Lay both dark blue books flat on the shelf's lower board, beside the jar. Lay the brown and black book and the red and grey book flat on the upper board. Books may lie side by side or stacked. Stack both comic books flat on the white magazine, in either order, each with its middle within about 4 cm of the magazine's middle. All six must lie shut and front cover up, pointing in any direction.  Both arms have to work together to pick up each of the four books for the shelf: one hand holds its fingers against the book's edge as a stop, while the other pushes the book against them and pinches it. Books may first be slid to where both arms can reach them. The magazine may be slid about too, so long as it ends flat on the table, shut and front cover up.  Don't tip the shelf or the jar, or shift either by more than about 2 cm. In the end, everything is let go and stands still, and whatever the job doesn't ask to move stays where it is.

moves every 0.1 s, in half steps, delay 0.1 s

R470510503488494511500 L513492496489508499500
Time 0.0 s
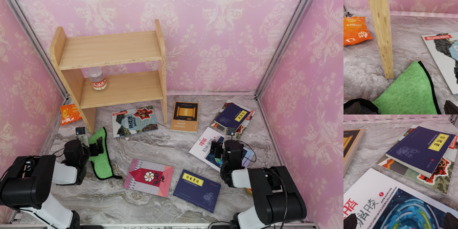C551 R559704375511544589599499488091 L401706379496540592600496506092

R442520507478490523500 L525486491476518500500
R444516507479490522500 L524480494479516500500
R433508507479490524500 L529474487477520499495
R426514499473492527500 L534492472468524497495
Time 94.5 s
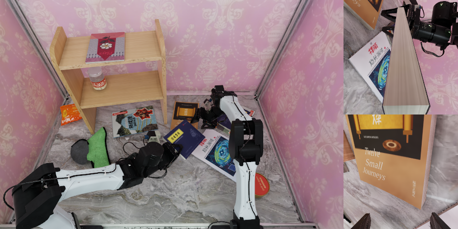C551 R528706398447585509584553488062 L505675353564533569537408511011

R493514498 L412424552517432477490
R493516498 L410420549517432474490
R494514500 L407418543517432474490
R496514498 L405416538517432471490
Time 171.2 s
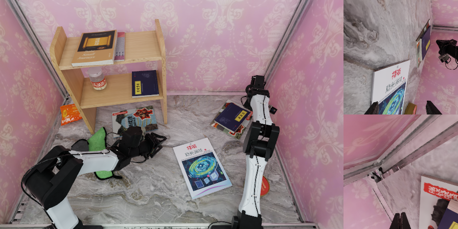C551 R611705435536579550451562439000 L488698369573546551537411527053

R493520501
R494516500
R494510500
R496504501
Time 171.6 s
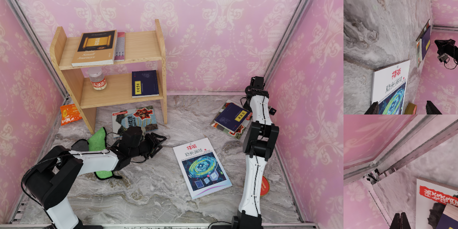C551 R610708435535580549451560437000 L488698369573546551537411527053

R498496504
R501494504
R503494503
R503494503
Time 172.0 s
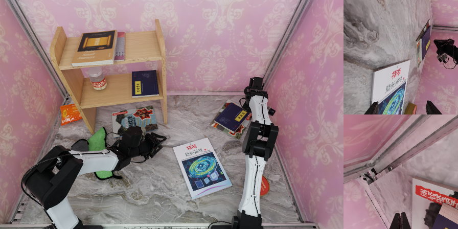C551 R610708435535580549451560437000 L488698369573546551537411527053

R501494501
R501496501
R503496500
R501496501
R503496500
R503496500
R495490507506498497500 L529500506499504501500
R489482512510496496500 L559502511496508501500
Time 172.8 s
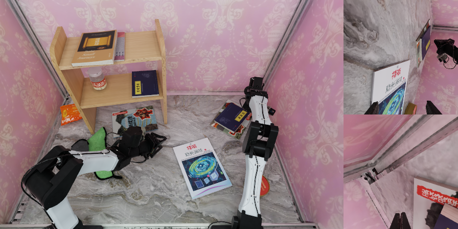C551 R610708435536579549452561437000 L489698369573546551537411527053

R488488511509496498500 L585498520497510500500
R487482506509498498500 L589502524496510501500
R493468507510498496500 L582508523494508503500
R494466503509498498500 L578508529494506503500
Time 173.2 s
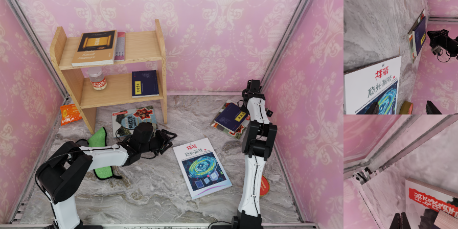C551 R608713436535580549453561436000 L502695372577544547537410523053

R496456501509498498500 L576508536496504501500
R496448504511500498500 L573510542496504501500
R493448501511500498500 L571512546
R490450495510498499500 L570514550496500501500
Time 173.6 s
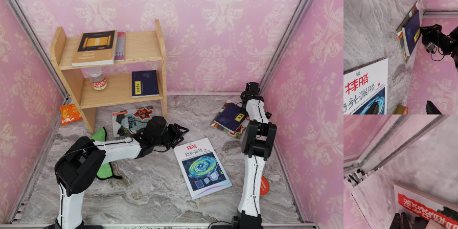C551 R607716435535580549453560435000 L516692379580542544537409520053

R489452494508498500500 L570516550
R484458482501498504500 L565516554497498500500
R479464473495498507500 L561514558496498498500
R474472462491498511500 L558510564497496497500
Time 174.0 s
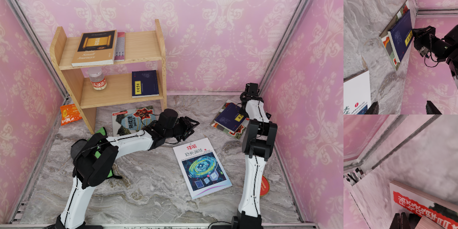C551 R606716433535580548453560435000 L528690388581538544535408517053

R475472466492498510500 L537514544
R466474450488498514500 L532534541494496503500
R455478435482496519500 L533554543491496505500
R443480419479494522500 L521582529487496509500
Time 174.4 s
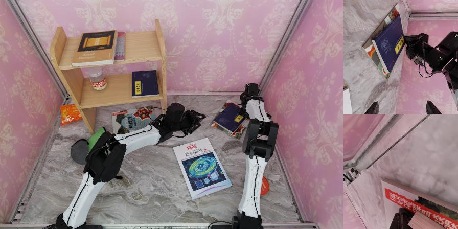C551 R605716429533583546453556432000 L535688394582535545532407515053

R438484413478494523500 L498610507479496516500
R445486431483496520500 L485602492479496516500
R440488428482494522500 L489578497485498511500
R433492423479494522500 L496562501490498507500
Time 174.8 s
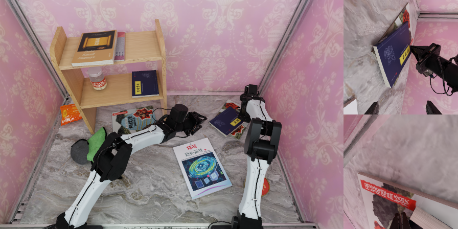C551 R599715420527588539451547427000 L536696396581541543536409519053

R436490426481494520500 L497556503493498504500
R429492424481492520500 L497550503493498504500
R425496423482492519500 L497542503494498503500
R434494436488492514500 L496538504494498503500
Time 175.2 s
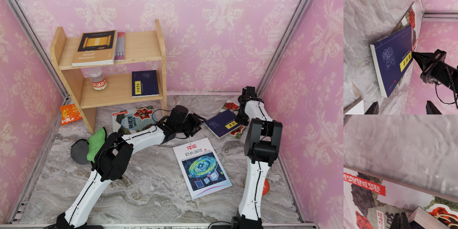C551 R593715413522591534452541422000 L536698396580542543537409520053

R444494453494494511500 L496538504494498503500
R476486473498500507500 L496538504494498503500
R507480483500506503500 L497534503
R519448485500506503500 L499522501
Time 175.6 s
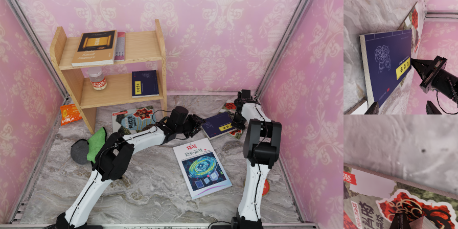C551 R587716407520593531454537419000 L536701396580543542537410521053

R523420484499506501500 L499508501
R522414486500506503500 L501496501
R516424497504488502514 L501494501
R503446500504470502507 L500494500
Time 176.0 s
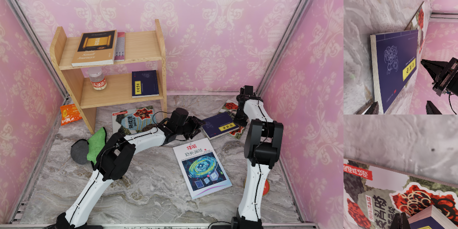C551 R589709409520593532454538420003 L536704395579544542538410523053

R491454505506456503506 L500496500
R487450512510448502500 L500496500
R486446515511444501506
R486444518516442499500
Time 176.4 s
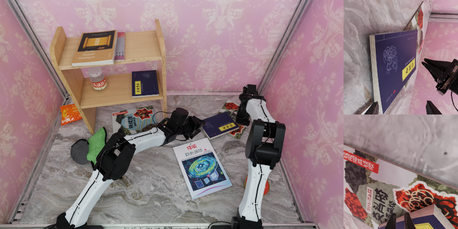C551 R588709409514593534470536412009 L536704396579544542538410523053

R489440518517442498506
R489438518519442497500
R489438515519442497507
R488436514520442495505
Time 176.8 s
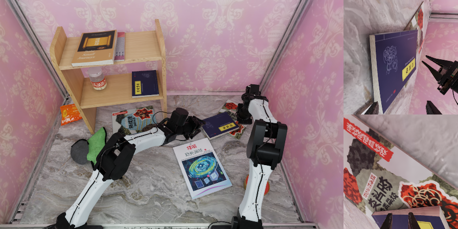C551 R587708411505592538495538408016 L536704396579544542538410523053

R488434514522444494506
R488432514523444496500 L500496500
R487432512524444494507
R488434511524444494505
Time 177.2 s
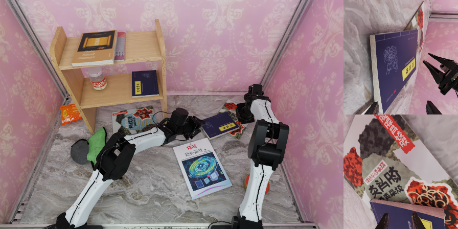C551 R585707413495591542523542412025 L536704396579544542538410523053

R488434511526444493507
R488434508526444493500
R487436506529446493506
R487434506529446493500
